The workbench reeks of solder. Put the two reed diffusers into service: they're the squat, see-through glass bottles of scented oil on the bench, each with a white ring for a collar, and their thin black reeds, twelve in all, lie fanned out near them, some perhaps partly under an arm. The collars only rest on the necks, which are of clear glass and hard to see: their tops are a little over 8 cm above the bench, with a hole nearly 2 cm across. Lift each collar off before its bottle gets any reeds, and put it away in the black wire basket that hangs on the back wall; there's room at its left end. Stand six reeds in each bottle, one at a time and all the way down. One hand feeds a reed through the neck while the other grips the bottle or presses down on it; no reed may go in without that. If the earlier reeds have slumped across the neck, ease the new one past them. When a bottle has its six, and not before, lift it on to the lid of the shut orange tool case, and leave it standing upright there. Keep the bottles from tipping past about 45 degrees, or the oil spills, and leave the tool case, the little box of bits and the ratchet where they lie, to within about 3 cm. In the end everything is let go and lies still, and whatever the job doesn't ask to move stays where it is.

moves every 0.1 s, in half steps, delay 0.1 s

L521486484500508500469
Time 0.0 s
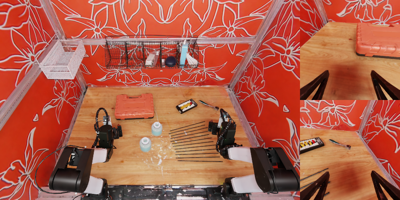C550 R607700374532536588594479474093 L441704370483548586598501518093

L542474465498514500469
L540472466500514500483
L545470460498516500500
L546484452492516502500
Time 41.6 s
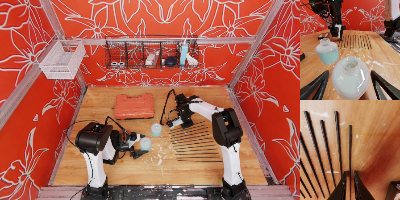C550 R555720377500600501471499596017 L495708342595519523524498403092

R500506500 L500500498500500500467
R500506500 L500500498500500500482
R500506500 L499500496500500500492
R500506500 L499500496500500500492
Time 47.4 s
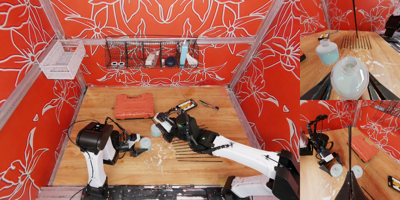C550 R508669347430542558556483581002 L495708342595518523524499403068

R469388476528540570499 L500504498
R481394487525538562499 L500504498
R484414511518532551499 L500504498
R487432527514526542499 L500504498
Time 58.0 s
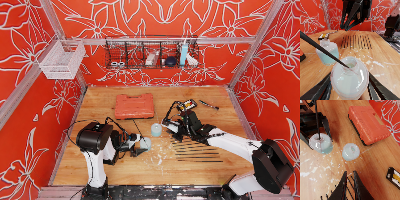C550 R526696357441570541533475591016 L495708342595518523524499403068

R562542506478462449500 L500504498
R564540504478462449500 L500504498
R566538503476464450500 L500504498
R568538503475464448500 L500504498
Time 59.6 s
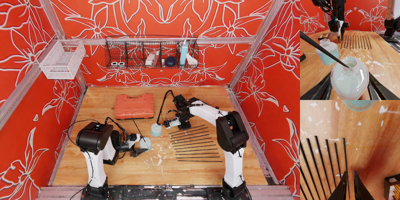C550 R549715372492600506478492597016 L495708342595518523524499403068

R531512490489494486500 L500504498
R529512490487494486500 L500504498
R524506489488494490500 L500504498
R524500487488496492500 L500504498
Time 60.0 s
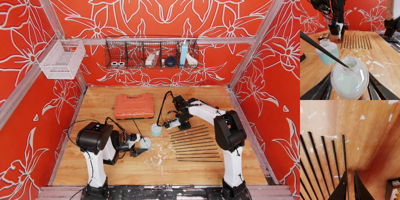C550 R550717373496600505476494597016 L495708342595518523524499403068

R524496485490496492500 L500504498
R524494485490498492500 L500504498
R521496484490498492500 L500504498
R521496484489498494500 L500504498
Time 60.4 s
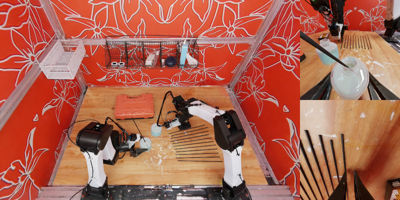C550 R550718373497600505475494597016 L495708342595518523524499403068

R519496484489498494500 L500504498
R515498485491498496500 L500504498
R509500486493498495500 L500504498
R504502489 L500504498
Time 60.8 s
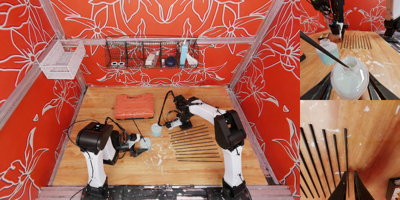C550 R552717372498600502475497597016 L495708342595518523524499403068

R501502494 L500504498
L500504498
L500504498
L500504498
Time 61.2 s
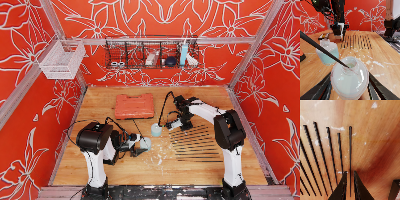C550 R553717371500600500474500597016 L495708342595518523524499403068

L500504498
L500504498
L500504498
L500504498
L500504498
R500506502 L500504498
R500512502 L500504498
R500518502 L500504498
R502524500 L500504498
R504522497 L500504498
R503518495 L500504498
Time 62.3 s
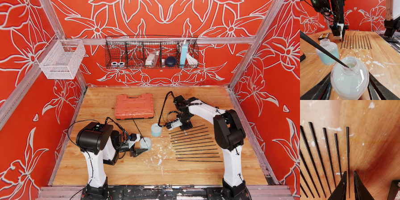C550 R553718372499600501474499597016 L495708342595518523524499403068

R503514495 L500504498
R503512493 L500504498
R503512493 L500504498
R503512493 L500504498
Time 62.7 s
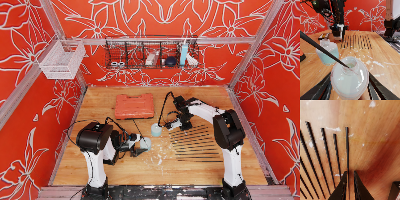C550 R553719372499600502474498597016 L495708342595518523524499403068

R503508493 L500504498
R502504498 L500504498
L500504498
L500504498
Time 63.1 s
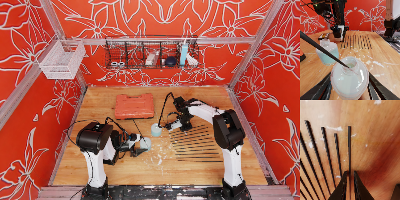C550 R553720371500600501474499597016 L495708342595518523524499403068

L500504498
R500502498500500500485 L500504498
R500502498500500500485 L500504498
R501502496 L500504498
R501502496 L500504498
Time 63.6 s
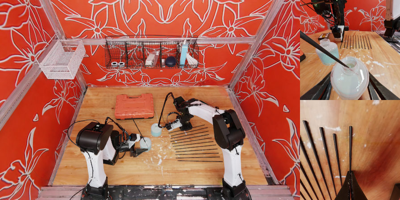C550 R553720372499600502474498597002 L495708342595518523524499403068

R501502496 L500504498
R501502496 L500504498
R501502496 L500504498
R501502496 L500504498
R503482495499502496499 L500504498
R504462497500502490499 L500504498
R504422497501502494499 L500504498
R500384502500502500499 L500504498
R478372504507510517499 L500504498
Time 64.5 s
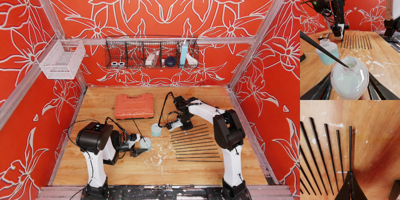C550 R554716371502600500474501597002 L495708342595518523524499403068

R462372502510516531499 L500504498
R450378494512522540499 L500504498
R441376500516526548499 L500504498
R437376502518528551499 L500504498
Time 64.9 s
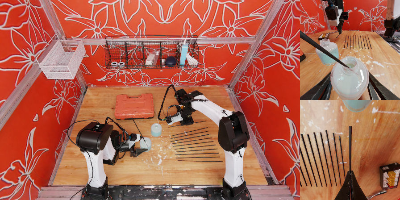C550 R549702372491599504482494598002 L495708342595518523524499403068

R436376507519530555499 L500504498
R436378507522530557499 L500504498
R436382505522530557499 L500504498
R436388498520530557499 L500504498
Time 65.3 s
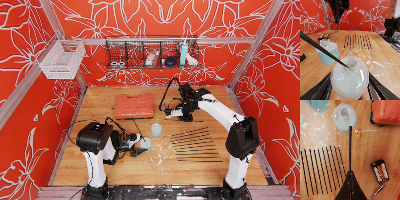C550 R543690371474596513495486599002 L495708342595518523524499403068

R437386500522530559499 L500504498
R432386497524528560499 L500504498
R430384496524526560499 L500504498
R427384492527526562499 L500504498
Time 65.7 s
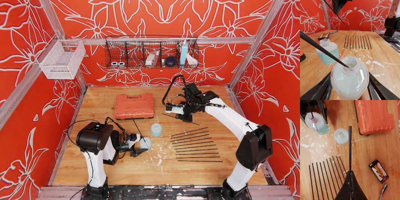C550 R538681368458588523513481597002 L495708342595518523524499403068

R427384492527528562499 L500504498
R428386488527528562499 L500504498
R426384488527528564499 L500504498
R425386484529528564499 L500504498
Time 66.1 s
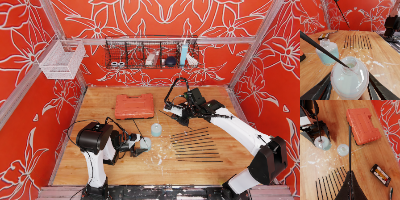C550 R528673362443573536532479592002 L495708342595518523524499403068

R427388482531530563499 L500504498
R426390478531534565499 L500504498
R428388478532536567499 L500504498
R432386477532538569499 L500504498
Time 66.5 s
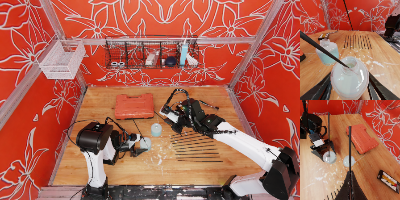C550 R518670353434558548545480587002 L495708342595518523524499403068

R436384478532538571499 L500504498
R440384475533540573499 L500504498
R446382472533540573499 L500504498
R451384471531540575499 L500504498
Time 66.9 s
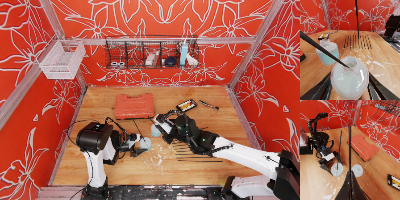C550 R508669345431543558557482580002 L495708342595518523524499403068

R460384475529540574499 L500504498
R473392489523536567499 L500504498
R478412511517530556499 L500504498
R482426524514524548499 L500504498
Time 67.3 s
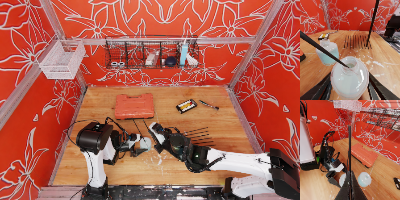C550 R499665338432522570568486571002 L495708342595518523524499403068

R481436526511518543499 L500504498
R481440518509512537499 L500504498
R482438512509510535499 L500504498
R482436510509508533499 L500504498
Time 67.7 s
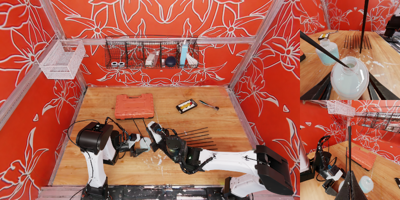C550 R496666342436516575575489566002 L495708342595518523524499403068

R481436508509506533499 L500504498
R479436508509506533499 L500504498
R479432508509504533499 L500504498
R483430505506504531499 L500504498
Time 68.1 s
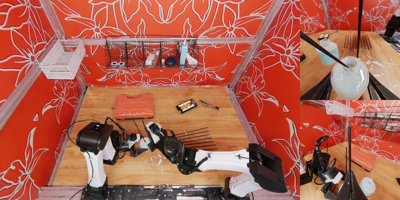C550 R495667343438513578577490563002 L495708342595518523524499403068

R484430503506502531499 L500504498
R486430501506500529499 L500504498
R484430499506498529499 L500504498
R484430499506498529499 L500504498
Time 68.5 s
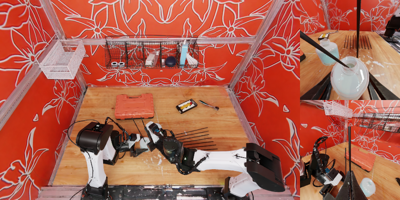C550 R494667344439512578578490562002 L495708342595518523524499403068

R485430499506498529499 L500504498
R487434498505498527499 L500504498
R491446498504498522499 L500504498
R495470497502500512499 L500504498
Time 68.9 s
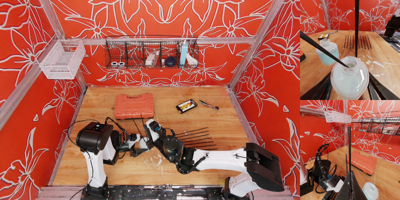C550 R493661344438506579579496562002 L495708342595518523524499403068

R500484498 L500504498
R502496500 L500504498
R504502501 L500504498
R504504501 L500504498
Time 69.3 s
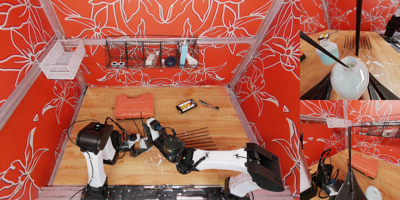C550 R492658344438502578578499562002 L495708342595518523524499403068

R504504501 L500504498
R504504501 L500504498
R502504502 L500504498
R502504502 L500504498
R502504502 L500504498
R502504500 L500504498
L500504498
L500504498
L500504498
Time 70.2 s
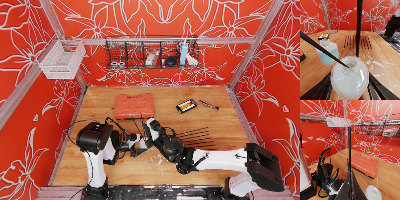C550 R492659343438503578578499562002 L495708342595518523524499403068

L500504498
R501502504 L500504498
R497506507 L500504498
R496512509 L500504498
R492514510 L500504498
R491520508 L500504498
R491526506 L500504498
R493530505 L500504498
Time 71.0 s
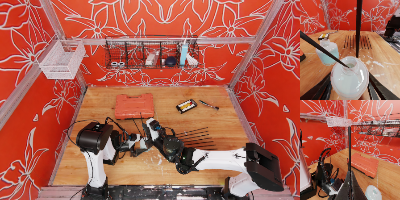C550 R491659344438503578578499562002 L495708342595518523524499403068

R495534505 L500504498
R497538505 L500504498
R497542505 L500504498
R497542505 L500504498
